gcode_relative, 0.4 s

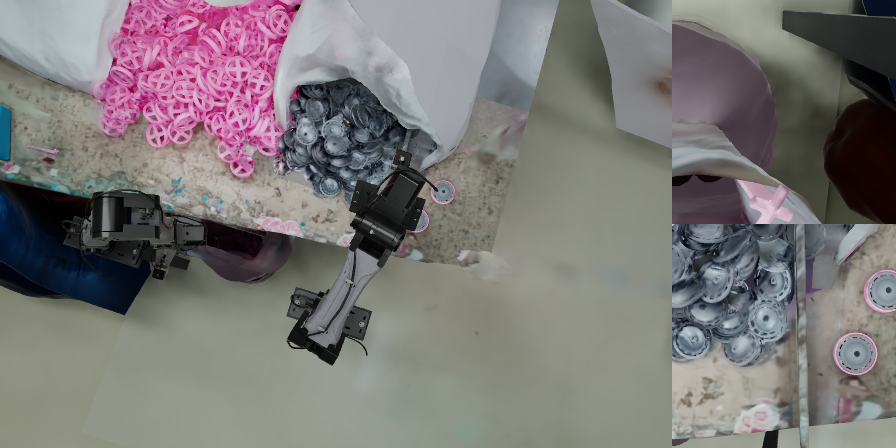R 269 -353 306, 46 -1 -89, 0 -100 1, 92. L 57 187 -143, -4 19 -98, -3 98 19, 29. Camera 17 -303 1351, 16 3 -99, 30 -95 1

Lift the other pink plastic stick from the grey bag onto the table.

T2 G91 G1 X0.7 Y2.6 Z-11.8 A0.0 B0.1 C0.3 S27.5
